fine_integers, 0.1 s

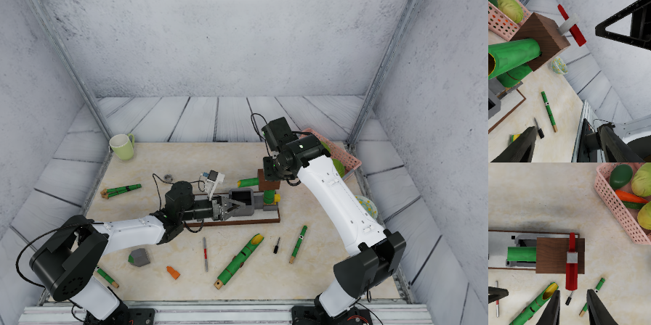R 347 -168 280, 49 3 -87, 8 -100 1, 26. L 282 -50 199, 21 -97 -15, -58 -24 78, 66. Camera -127 -64 881, 65 0 -76, -1 -100 0
34730,-16815,27962,-30268,-1305,-8022,2577,28198,-5008,19942,17157,-3929,6390,6557

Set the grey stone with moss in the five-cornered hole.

33397,-18834,28069,-30154,-1558,-7783,2584,27623,-1471,18556,18493,-4502,7448,6574
